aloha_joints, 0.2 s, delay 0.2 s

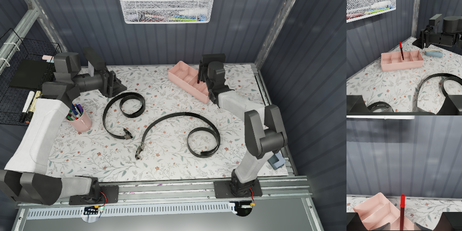R joints 15 99 65 23 14 2, 513 -207 191, 98 2 -19, 2 -100 1, 39. L joints -8 75 82 -37 41 20, 333 155 306, 55 -75 -38, -80 -60 2, 40. Camera -155 -23 860, 53 -2 -85, -4 -100 0
[-0.147, 1.316, 1.428, -0.646, 0.719, 0.350, 0.54, 0.264, 1.720, 1.126, 0.393, 0.237, 0.035, 0.53]

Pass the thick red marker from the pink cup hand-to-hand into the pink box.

[-0.147, 1.316, 1.428, -0.646, 0.719, 0.350, 0.54, 0.276, 1.678, 1.093, 0.375, 0.254, 0.045, 0.53]
